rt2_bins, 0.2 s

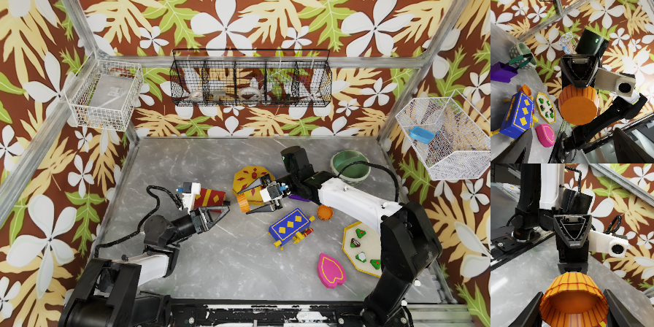R 259 59 242, -33 93 -17, 80 37 48, 55. L 244 118 226, 36 -92 14, -49 -6 87, 78. Camera -117 59 888, 63 0 -78, 0 -100 0

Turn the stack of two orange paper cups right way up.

0 131 126 103 80 118 120 115 144 143 122 160 109 155 38
